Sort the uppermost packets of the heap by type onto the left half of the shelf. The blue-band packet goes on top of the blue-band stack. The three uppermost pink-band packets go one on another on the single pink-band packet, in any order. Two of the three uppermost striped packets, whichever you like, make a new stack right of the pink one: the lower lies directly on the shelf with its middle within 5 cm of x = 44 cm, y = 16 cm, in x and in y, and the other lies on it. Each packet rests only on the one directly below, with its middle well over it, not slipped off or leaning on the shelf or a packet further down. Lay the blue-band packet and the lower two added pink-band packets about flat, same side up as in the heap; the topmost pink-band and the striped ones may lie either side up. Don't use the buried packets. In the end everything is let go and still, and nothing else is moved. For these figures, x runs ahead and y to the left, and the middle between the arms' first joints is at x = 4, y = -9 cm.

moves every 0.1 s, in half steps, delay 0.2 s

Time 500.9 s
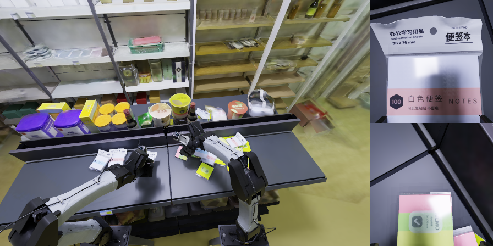C550 R499692363455584531541489591087 L445691335505583555600500491076

R486570488492498497500 L426512505493502503490
R488588486489500495500 L427518500493502503490
R493598485485500494500 L426524497493502503490
R500594486486502493500 L429528497492504502490
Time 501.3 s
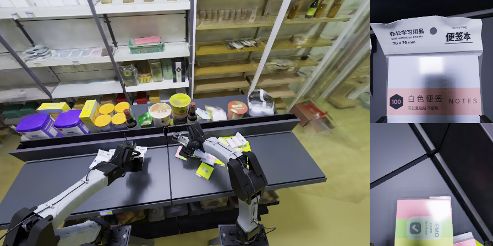C550 R497694364453582533540486591092 L432687340502582557600500497076

R505582486486502493500 L431530498493504503490
R507572486487502494500 L436530502494504501490
R506568487489500495500 L437542500493502500490
R506566487489500495500 L438554501491502499490
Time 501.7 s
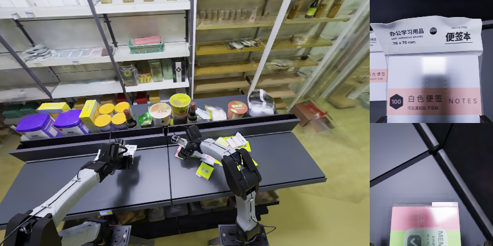C550 R496701365453583532540488591092 L417687343498582557600501501076

R509562484487500494500 L450576499488504499490
R509558484489500495500 L462584495487506498490
R509550484491500496500 L481576489487506498490
R509546484491500496500 L488570489488506496490
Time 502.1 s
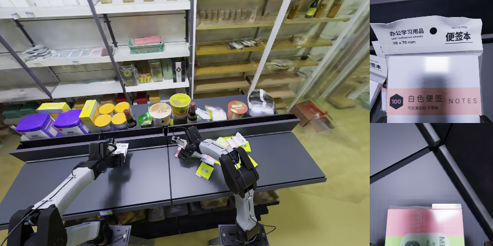C550 R495704366454583531540488591092 L405691346496581559600502505076

R510548482489500495500 L494566491491506496490
R508548481489500495500 L494566488488506496490
R508546481489500495500 L496564485488504496490
R508542481491500496500 L497554486488504496490
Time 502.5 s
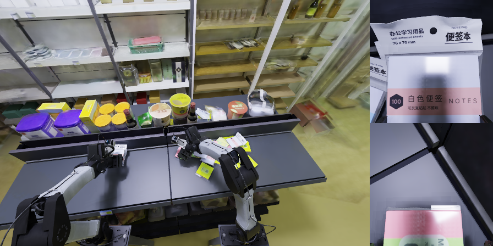C550 R495705366454583531540488591092 L401696348496581559600502504076

R506526487492500497500 L499552484489504495490
R502510494 L500548486491504496490
L499546487491504496490
L501548484489504495490
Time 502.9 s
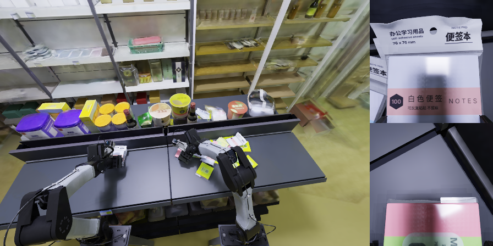C550 R496710364455585528540491591092 L399700349496582558600502504076

L501546484489502495490
L507540483491502496490
L510536482492502497490
L508534481491502496490
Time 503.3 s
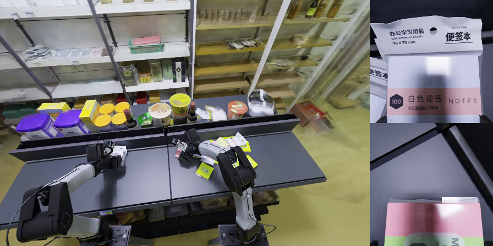C550 R496710364455585527540491591092 L397702350497582557600502503076

L509536480491502496490
L509536480491502496490
L507530483492502497490
L507516490
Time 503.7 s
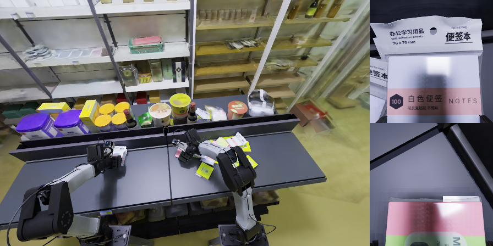C550 R496710363455585527540492591092 L397703349497582557600502503076

L504506498
hold
hold
hold
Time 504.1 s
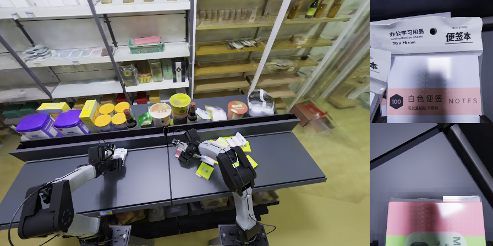C550 R496711363456585527540492591092 L398706348498584555600501503076

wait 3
R501498503503500499460 L501500498498500499514
R501498503503500499460 L501500498498500499511
R501498503502500501460 L500500500498500499509
R501498503502500501460
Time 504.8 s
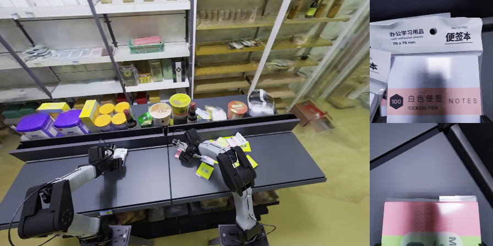C550 R496711363455585527540492591076 L398706348498584555600501502081

R499498502503500499460
hold
R499494504 L498484503
R499490509 L498472503
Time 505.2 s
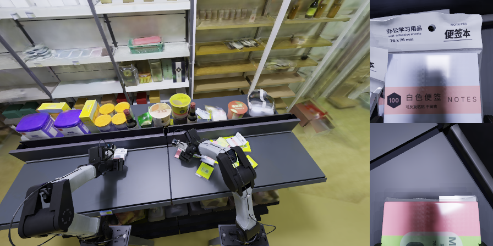C550 R496710363455585527540492591076 L398707347499584554600500502086

R498478510 L497450508
R495468514 L494426515510500502500
R496458509 L491402516515500503500
R498448506 L490392510517500504500
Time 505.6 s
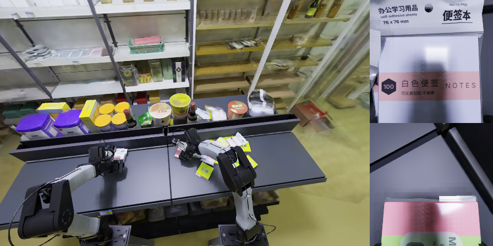C550 R496709364456585527540492591076 L399707344500588548600499502086

R502440501 L477392501517500504500
R501428503506500502490 L465398490515500503500
R498422506509500504490 L453408484515500503500
R498418510513500506490 L450414480514502505500
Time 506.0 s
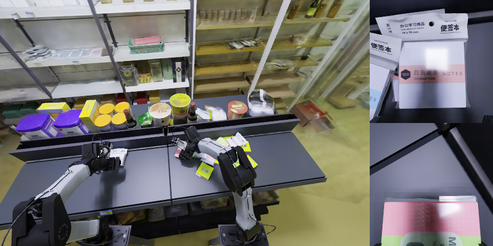C550 R497707363457587523540495592076 L397695342500587549600499503086

R496430509511500505490 L467434492514504505500
R497442508509500504490 L470440494514506505504
R497448508509500504490 L471444489510506502500
R498450506509500504490 L465442488512504504500
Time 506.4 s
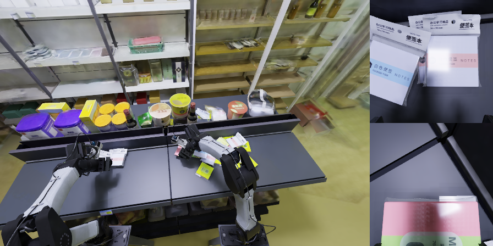C550 R497702363457587524540494592076 L391687337499586550600499504087

R497450505509500504490 L476446500514504505500
R495450507509500504490 L481452499513504506500
R497452508509500504490 L482456497511504505500
R497452508509500504490 L479456495511502505500
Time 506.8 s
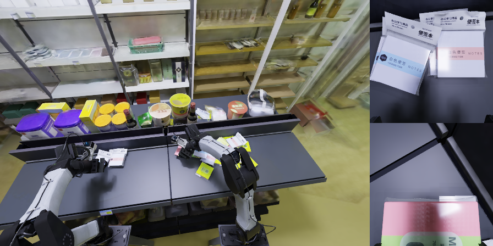C550 R497702363457587524540494592076 L386683334500586551600498504090

R497452508509500504490 L480454501511502505500
R497458508509500504490 L483456500511502505500
R498474506506500502490 L486460503511502505500
R502494501 L487462501511502505500
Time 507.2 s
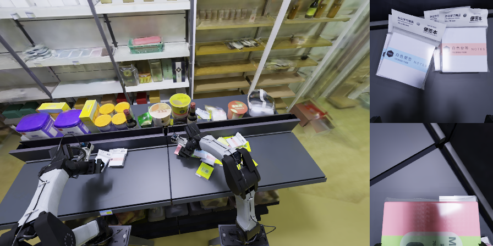C550 R496698363456586526540493592076 L384681332500586550600498503090

R503506499 L486460500511502505500
R503508499 L484460501511502505500
R503508499 L489462505511502505500
R501506498 L493466507511502505500
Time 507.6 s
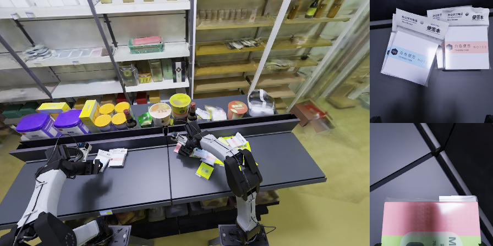C550 R496695364455585528540491591076 L383680331501586551600498503090

R501506498 L495468507509500504500
R501506498 L494468505509500504500
R501506498 L494468505509500504500
R501506498 L495474507509500504500
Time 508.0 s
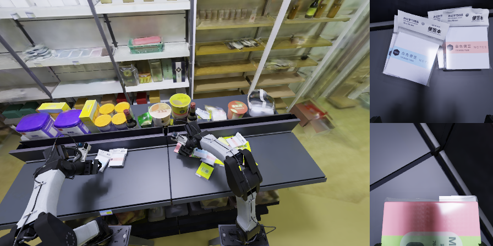C550 R496695364455585528540491591076 L382679331501586551600498502090

R501506498 L498486503
R501506498 L499496502
R501506498
R501506498
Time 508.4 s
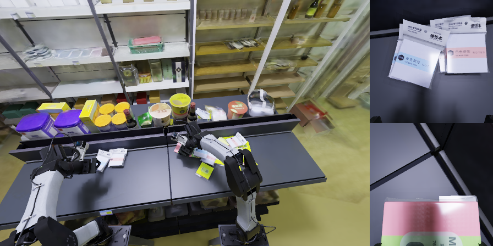C550 R496695364455585528540491591076 L382676331500584554600499502090

R501506498
R499506497
R499506497
R501506498
R501506498
R501506498
R501504498
R501504498
R501504498
R501504498
R500504500
R501504498
R500504500
R498504499
R498504499
R490496498
R479490495499502502490
R456478494499504504490
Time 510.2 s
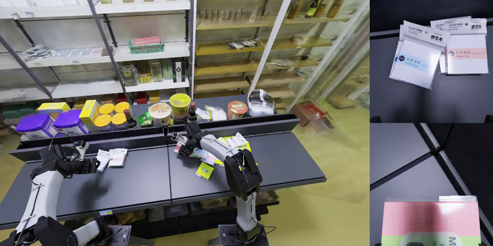C550 R496695364456585528540491591076 L382675332499584555600499502090

R434464493500506507490
R419460495502506508490
R413464496502508508490
R416474495500510507490
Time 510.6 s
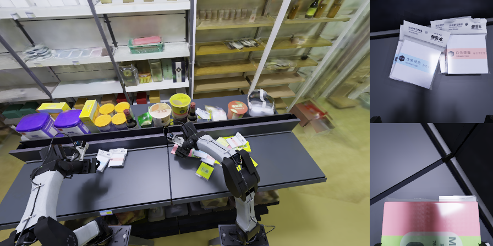C550 R490694361455586526539493592076 L382675332499584555600499502090

R416482495498512506490
R416486495500512507490
R416484495500512507490
R416484495499512509490
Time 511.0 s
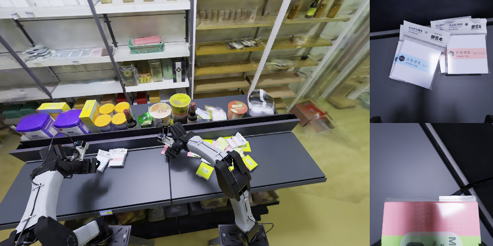C550 R476692359454585526540494591076 L382675332499584555600499502090

R415482497500512510490
R416484495500512510490
R414488494500512507490
R415494492500512507490
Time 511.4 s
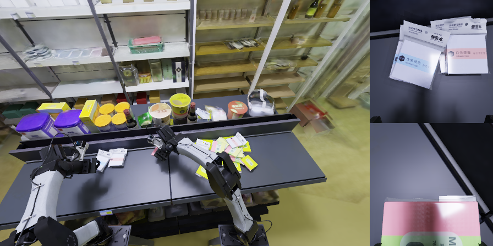C550 R463692356452584526542495591076 L382675332499584555600499502090

R416498495500512507490
R421510494499512509490
R423518495500512510490
R429530497500512510490
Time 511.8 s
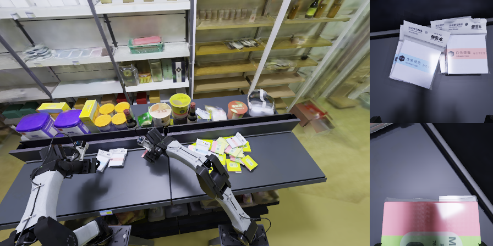C550 R449694353451583526544498590076 L382675332499584555600499502090

R431534498500512510490
R454516502502510508490
R464516507503510507490
R465512512504508508490
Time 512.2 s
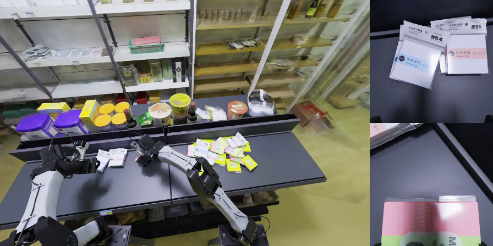C550 R439702351450583526546500589076 L382675332499584555600500502090

R465514512504508508490
R471512507503506507490
R477510506503504507490
R479502510504504508490
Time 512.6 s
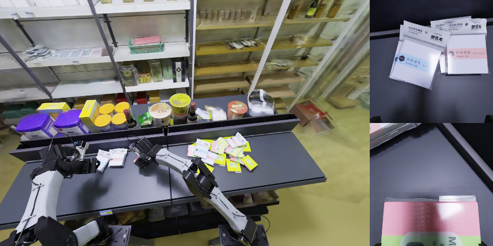C550 R436708351450582527548500588076 L382675332499584555600500502090

R480500511504504508490
R484504509502504504490
R485508507
R485506507502504504490
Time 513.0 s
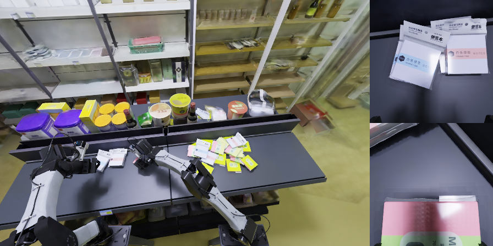C550 R434710352449582528548500588076 L382675332499584555600500502090

R485502507504504505490
R485506507502504504490
R489506505
R489504505
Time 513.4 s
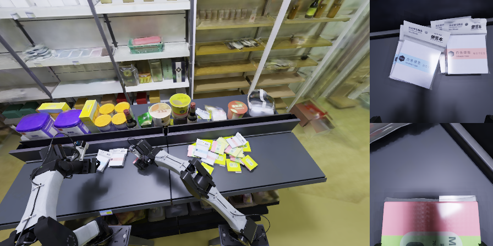C550 R433712352449581528548500588076 L382675332499584555600500502090

R491504503
R491504503
R492504502
R492504502
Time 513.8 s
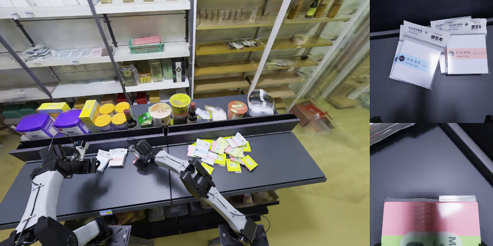C550 R433712353448581528548500588076 L382675332499584555600500502090

R494504501
R496504499
R498504499
R498504499
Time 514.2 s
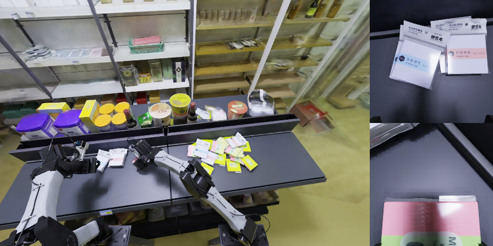C550 R432712353448581529549500587076 L382675332499584555600500502090

R498506499
R498504499
R501504498
R501504498
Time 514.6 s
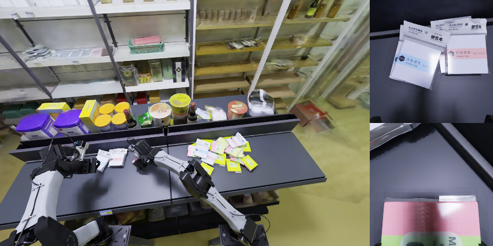C550 R432712353448580530550500587076 L382675332499584555600500502090

R501504498
R501504498
R501504498
R501504498
R501504498
R501504498
R501504498
R503504499
R503504499
R501504498
R501504498
R501504498500500500517
R501504498500500500517
R504504498500500500515
R504504498
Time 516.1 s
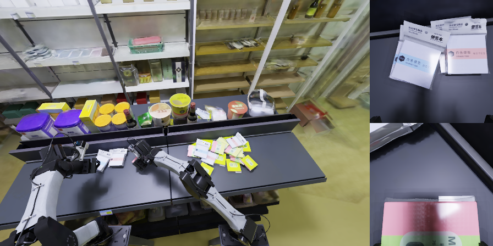C550 R432712353448580530550500587084 L382675332499584555600500502090

R505504496
R506504495
R501494498
R495484504
